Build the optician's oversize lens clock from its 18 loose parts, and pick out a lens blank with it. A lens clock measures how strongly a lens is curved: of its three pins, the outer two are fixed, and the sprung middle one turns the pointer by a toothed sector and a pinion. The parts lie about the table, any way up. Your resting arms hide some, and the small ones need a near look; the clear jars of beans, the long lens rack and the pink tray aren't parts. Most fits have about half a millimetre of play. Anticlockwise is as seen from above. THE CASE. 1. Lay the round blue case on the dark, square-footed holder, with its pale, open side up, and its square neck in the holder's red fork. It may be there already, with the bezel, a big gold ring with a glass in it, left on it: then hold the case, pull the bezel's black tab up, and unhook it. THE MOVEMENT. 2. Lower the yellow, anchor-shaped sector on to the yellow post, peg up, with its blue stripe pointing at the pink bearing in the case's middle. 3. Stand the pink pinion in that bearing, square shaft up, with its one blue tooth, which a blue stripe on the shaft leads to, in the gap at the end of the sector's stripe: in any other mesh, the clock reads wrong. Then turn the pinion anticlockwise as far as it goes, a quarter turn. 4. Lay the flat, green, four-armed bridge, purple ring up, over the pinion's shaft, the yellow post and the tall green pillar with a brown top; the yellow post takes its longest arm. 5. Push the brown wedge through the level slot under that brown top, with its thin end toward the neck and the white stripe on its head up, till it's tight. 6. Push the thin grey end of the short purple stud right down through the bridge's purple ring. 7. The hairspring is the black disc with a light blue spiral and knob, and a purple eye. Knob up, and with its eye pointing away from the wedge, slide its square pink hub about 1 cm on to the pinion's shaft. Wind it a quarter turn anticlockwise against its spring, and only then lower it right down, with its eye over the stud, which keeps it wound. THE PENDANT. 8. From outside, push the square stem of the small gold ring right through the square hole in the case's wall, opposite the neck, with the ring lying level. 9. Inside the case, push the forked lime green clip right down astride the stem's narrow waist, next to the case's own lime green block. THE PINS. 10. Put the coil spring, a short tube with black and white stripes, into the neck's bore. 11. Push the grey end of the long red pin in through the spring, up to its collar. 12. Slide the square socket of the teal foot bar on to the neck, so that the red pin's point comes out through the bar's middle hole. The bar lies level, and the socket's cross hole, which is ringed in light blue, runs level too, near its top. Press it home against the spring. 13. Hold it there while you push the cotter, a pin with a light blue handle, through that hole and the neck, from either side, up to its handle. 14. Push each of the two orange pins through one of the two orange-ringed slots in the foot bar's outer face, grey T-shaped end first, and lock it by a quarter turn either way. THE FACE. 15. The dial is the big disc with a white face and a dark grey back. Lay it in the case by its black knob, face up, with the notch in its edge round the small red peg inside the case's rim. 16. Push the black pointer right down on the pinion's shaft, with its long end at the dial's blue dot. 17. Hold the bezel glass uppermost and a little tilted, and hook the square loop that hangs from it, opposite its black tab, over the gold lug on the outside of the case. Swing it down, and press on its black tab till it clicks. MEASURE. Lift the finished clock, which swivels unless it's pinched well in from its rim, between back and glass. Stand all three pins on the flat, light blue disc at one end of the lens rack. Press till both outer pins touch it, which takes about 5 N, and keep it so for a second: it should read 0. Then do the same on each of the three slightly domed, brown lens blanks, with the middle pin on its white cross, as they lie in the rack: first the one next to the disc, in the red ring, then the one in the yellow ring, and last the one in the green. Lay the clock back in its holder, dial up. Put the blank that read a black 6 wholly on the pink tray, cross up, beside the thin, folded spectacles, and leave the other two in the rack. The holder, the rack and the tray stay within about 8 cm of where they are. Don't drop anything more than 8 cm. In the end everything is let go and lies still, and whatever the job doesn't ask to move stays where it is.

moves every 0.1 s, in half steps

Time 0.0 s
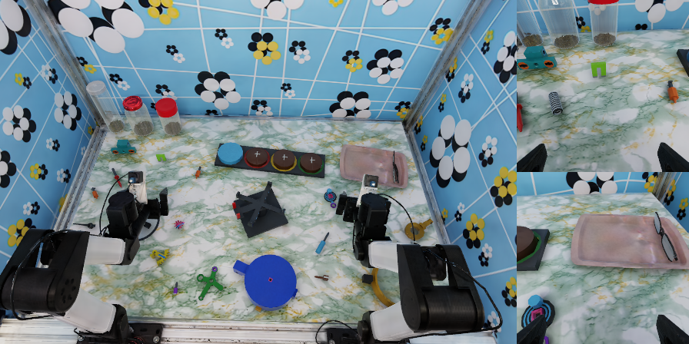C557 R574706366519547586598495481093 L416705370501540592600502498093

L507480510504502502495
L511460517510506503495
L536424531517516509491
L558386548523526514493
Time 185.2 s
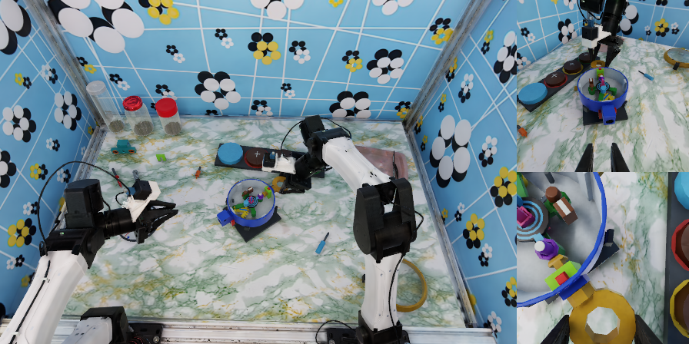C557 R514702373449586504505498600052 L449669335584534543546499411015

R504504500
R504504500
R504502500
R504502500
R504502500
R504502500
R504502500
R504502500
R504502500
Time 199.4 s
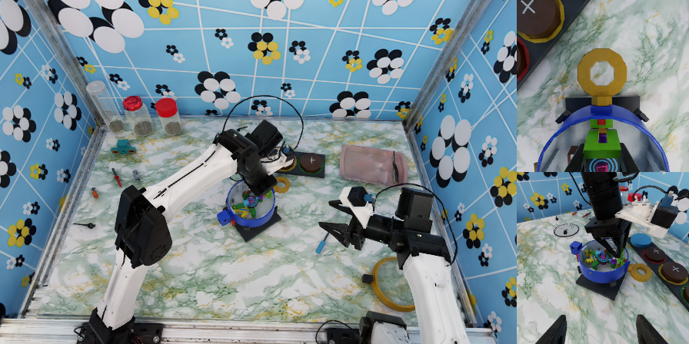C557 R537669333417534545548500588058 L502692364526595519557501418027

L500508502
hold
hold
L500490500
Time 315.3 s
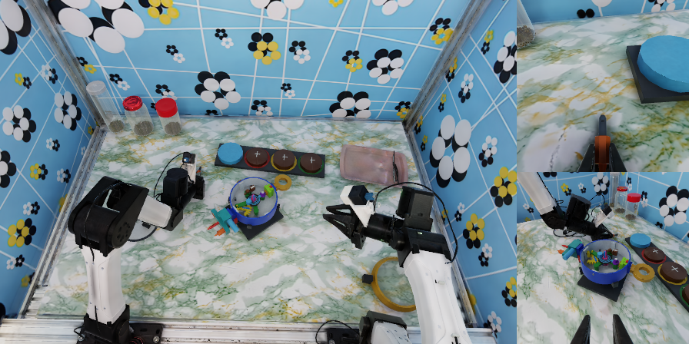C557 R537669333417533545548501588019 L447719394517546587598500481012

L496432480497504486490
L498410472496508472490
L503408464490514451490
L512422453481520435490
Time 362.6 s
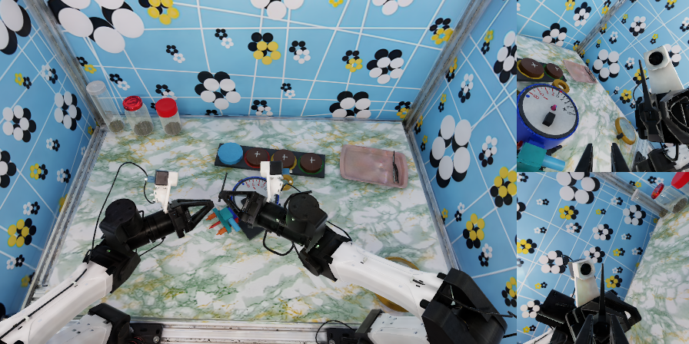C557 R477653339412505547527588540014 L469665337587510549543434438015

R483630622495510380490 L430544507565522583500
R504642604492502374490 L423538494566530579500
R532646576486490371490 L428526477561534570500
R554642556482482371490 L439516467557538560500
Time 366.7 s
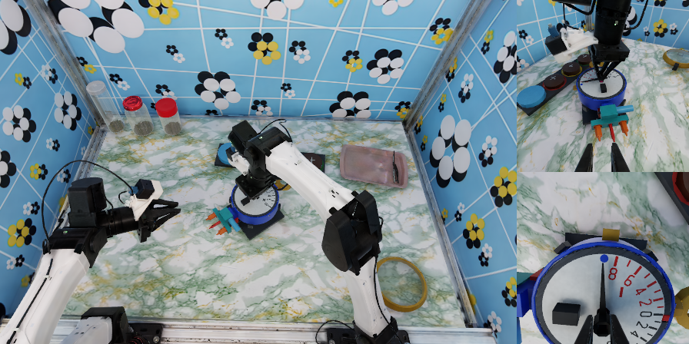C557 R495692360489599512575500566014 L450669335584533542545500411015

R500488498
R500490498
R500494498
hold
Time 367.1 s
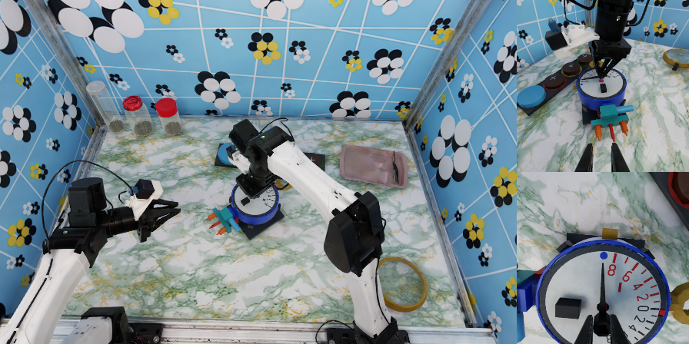C557 R495691360488598514575500566014 L450669335584533542545500411015

hold
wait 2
R500504500
R498508500
R498510500
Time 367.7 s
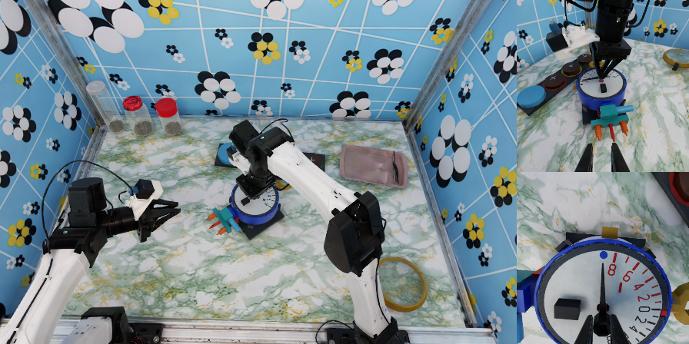C557 R495691359488598513576500566014 L450669335584533542545500411015

R498510502
R498512502
R498516500
R498522500
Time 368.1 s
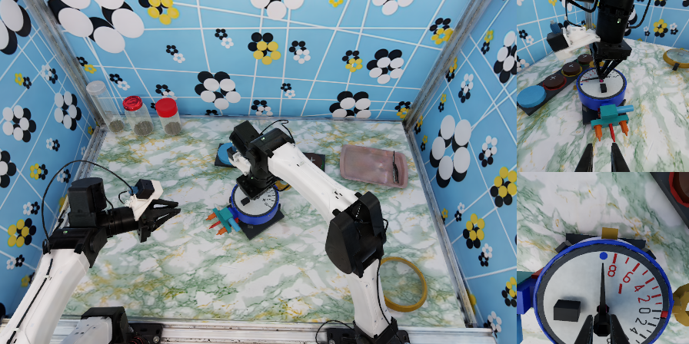C557 R495692360487598514576500565014 L450669336584533542545500411015

R498528500
R498528500
R498528500
R498528500494500496490
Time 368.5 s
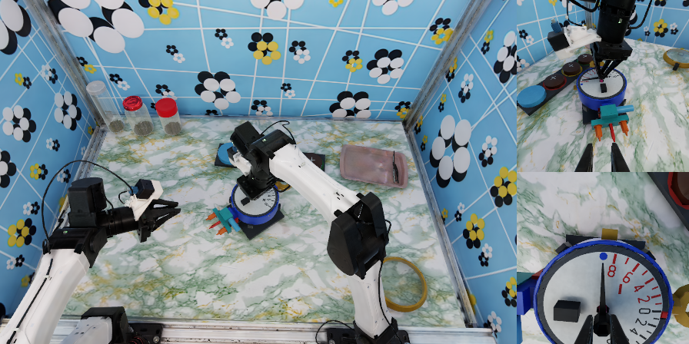C557 R495692360487598515576500565014 L450669336584533542545500411015

R498528500494500496490
R498526500494500496490
R500520500496500496490
R502510498
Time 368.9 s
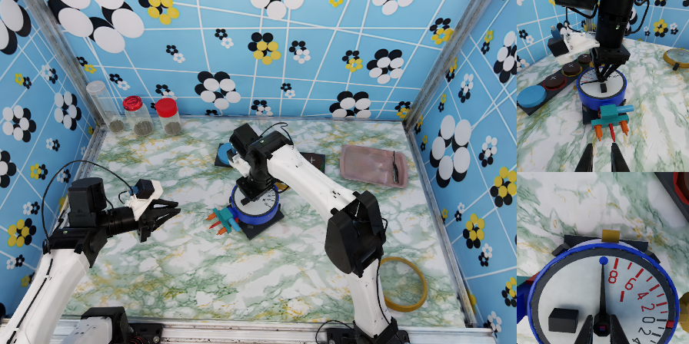C557 R495694360487598514576500565014 L450669336584533542545500411015

R502506498
R502506498
R502506498
R502508498
R502508498
R502508498
R502506498
R502506498
R502506498
R500506498
R500504500
R500502500500500500490
R500502500500500500514
R500502500500500500506
hold
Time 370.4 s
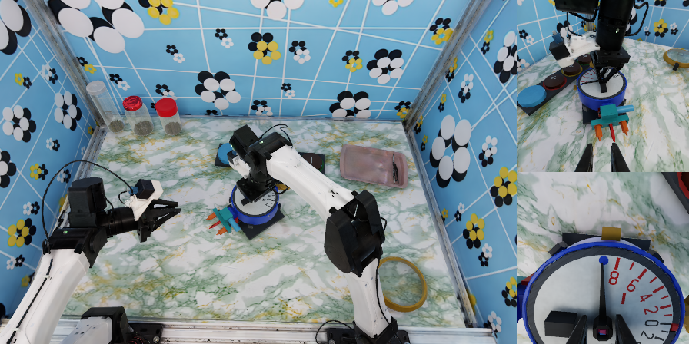C557 R495696360488598513576500565022 L450669336584533542545500411015

R498490504
R498490502
R498492502
R498492502
R498492502
R498492502
R498492502
R498492502
R498492502
R498492502
R498492502
R498492502
R498492502
R498492502
R498492502
R498492502
R498492502
R498476502
R500458500
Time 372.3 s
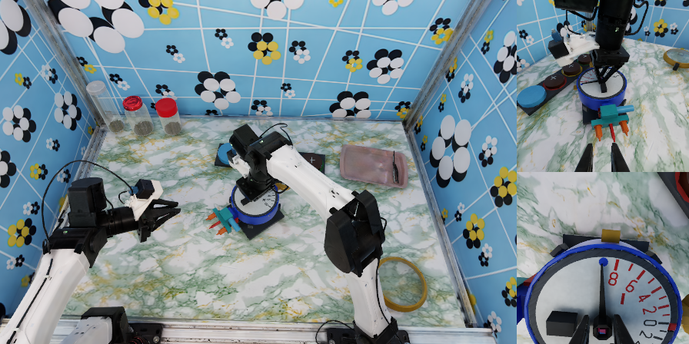C557 R495695360488598514576500565020 L450669336584533542545500411015

R506446498500502500500
R515446491496506496500
R549466482489528493500
R579482478483550491500
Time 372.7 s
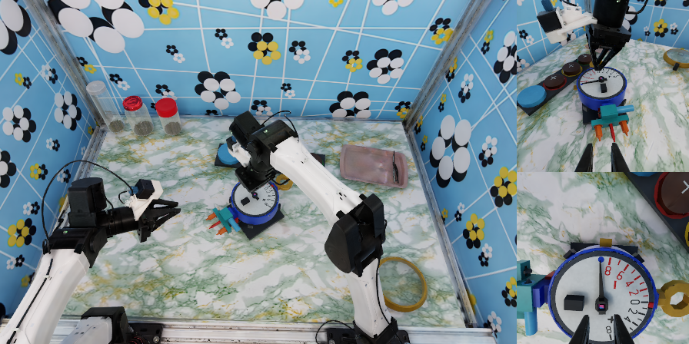C557 R495684362485597517579501561020 L450669336584533542545500411015

R608498472481572487504
R622492467483584487500
R623490461489590487505
R621490457491592489500
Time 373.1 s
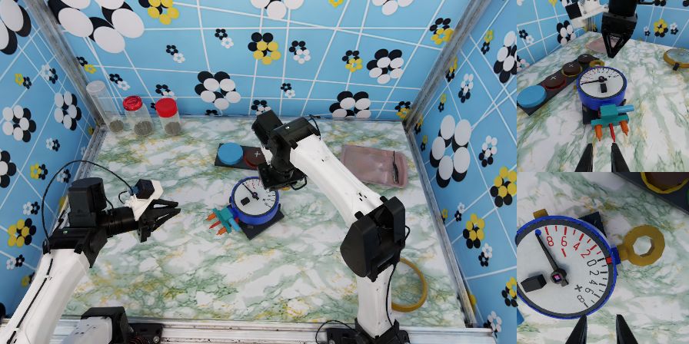C557 R511683358494599514597502526025 L450669336584533542545500411015

R619498451493594486500
R618504449495596486500
R616512443495596484505
R616514439497596484505
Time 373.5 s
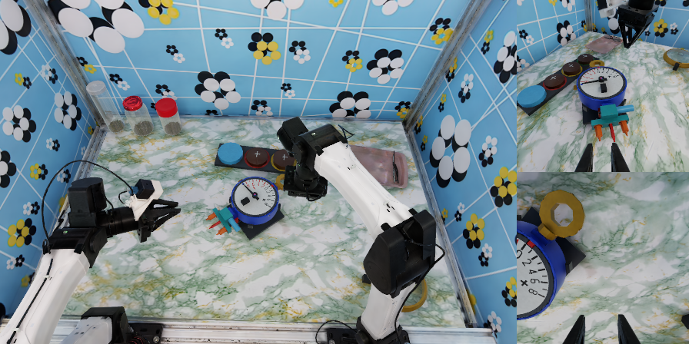C557 R526682352502599512599500486027 L450669336584533542545500411015

R613518433499596484506
R611522427501596482500
R607528424505596482500
R605532424507594481500
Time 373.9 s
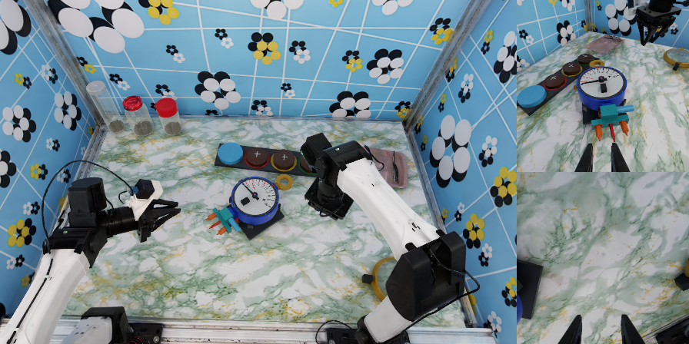C557 R544686339512599507578494438033 L450669336584533542545500411015

R600540420508594479505
R598542416508594479505
R593548411510594477500
R593550407510594475500
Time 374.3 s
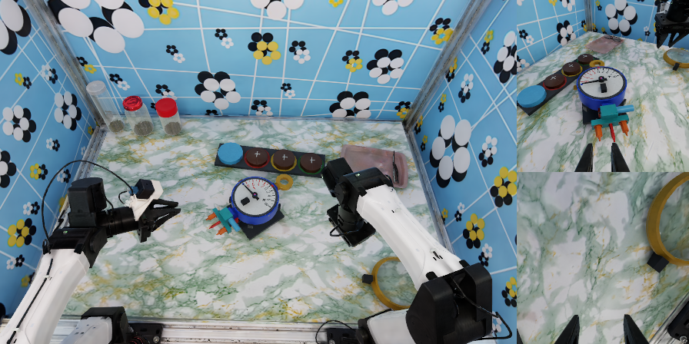C557 R555691327519598503548493412037 L450669336584533542545500411015

R589552403512594473500
R585554403512592473500
R570558418510576475500
R557560435508560477500
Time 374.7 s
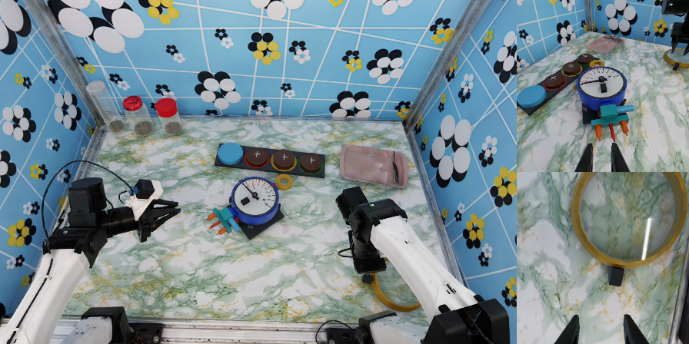C557 R567701311527596497501497400037 L450669336584533542545500411015

R539554461505538482500
R528548478503524484500
R521530488501512486500
R519518491499506488500
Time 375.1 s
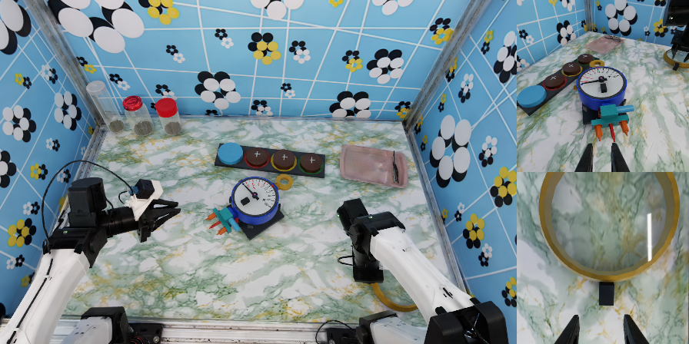C557 R569707309529596497488501401037 L450669336584533542545500411015

R519510489495504488500
R521508482493502488500
R521506480491502487500
R520506478489500487500
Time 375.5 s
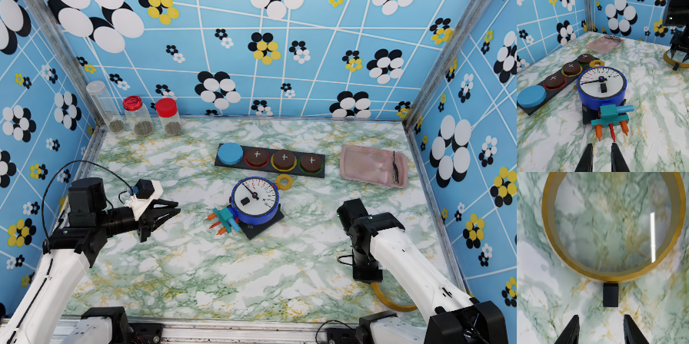C557 R569708310530595498487502401037 L450669336584533542545500411015

R519504481489500489500
R513502483491500493500
R509500485494500494500
R505500490
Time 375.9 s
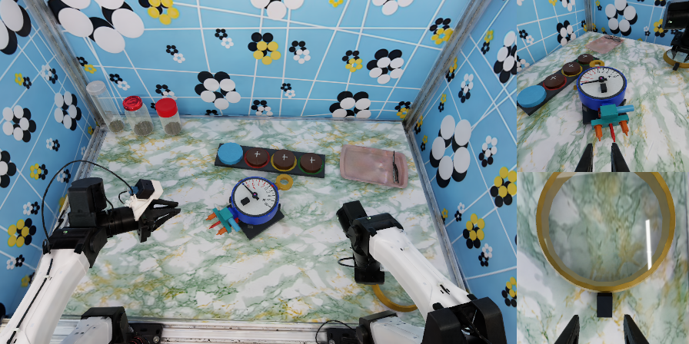C557 R571708308534594495487500401037 L450669336584533542545500411015

R502500494
hold
hold
hold
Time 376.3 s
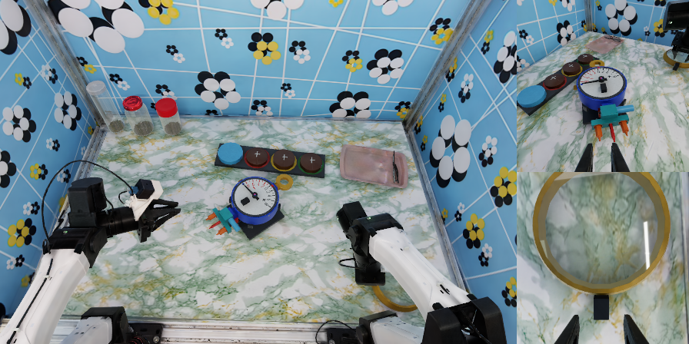C557 R571708307535594494487499401037 L450669336584533542545500411015

hold
R498518502
R498532502
R496534504
R495530512506498504500
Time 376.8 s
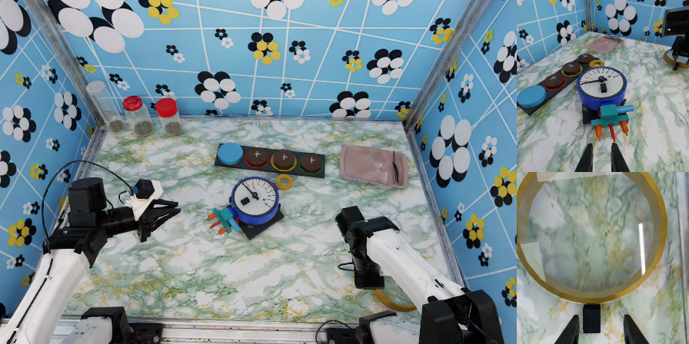C557 R572712305535593491486496401037 L450669336584533542545500411015

R493526519508500505500
R493524517508500503500
R493524517506498504500
R493522517506498504500
